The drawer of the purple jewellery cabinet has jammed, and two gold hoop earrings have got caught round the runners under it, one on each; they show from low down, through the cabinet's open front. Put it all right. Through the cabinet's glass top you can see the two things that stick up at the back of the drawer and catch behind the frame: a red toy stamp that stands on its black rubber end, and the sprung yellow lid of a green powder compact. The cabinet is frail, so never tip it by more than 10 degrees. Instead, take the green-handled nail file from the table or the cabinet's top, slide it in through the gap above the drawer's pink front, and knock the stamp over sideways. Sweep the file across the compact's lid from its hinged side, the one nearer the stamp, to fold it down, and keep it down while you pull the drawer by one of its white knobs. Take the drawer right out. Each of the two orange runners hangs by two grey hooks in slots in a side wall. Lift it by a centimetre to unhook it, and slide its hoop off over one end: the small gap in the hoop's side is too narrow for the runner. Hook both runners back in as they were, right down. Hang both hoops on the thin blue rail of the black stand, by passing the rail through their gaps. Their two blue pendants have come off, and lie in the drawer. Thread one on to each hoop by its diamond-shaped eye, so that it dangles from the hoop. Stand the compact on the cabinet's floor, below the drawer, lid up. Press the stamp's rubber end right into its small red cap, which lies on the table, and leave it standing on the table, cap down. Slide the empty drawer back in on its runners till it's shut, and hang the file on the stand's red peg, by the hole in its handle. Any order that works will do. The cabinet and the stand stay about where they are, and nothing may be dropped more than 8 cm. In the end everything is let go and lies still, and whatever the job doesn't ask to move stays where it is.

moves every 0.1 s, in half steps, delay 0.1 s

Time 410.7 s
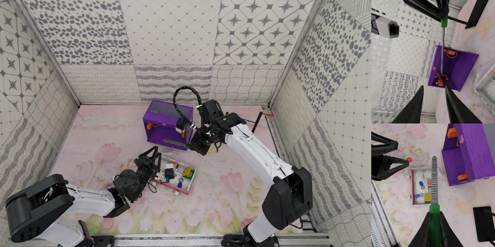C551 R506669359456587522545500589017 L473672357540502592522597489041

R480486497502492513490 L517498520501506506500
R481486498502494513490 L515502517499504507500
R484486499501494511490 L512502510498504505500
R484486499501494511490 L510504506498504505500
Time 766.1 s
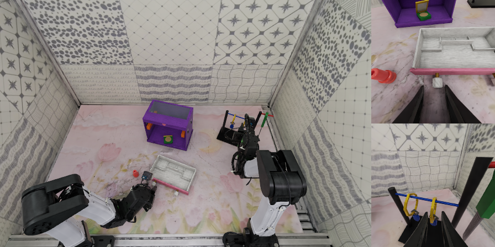C551 R570681398522510597598499478025 L464718338530559575592502462039

R489506443 L515496517504504495500
R484492434 L512494510503504496500
R489482452 L509494504
R492484457 L505496504
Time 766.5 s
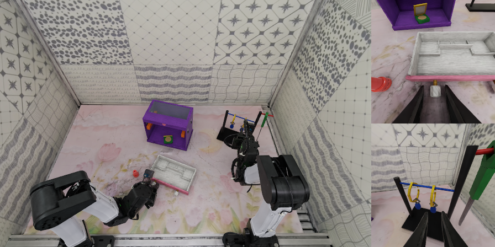C551 R569683390521513597598498479025 L466718340532558575592500461039

R493492461 L502498504
R492498457
R494494465
R494498471
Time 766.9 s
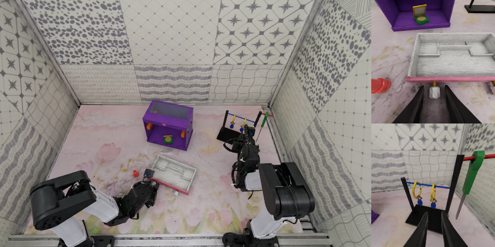C551 R568681385522511597598499478025 L466718341533558575592499460039

R495502473
R494506471
R494504471
R495504473
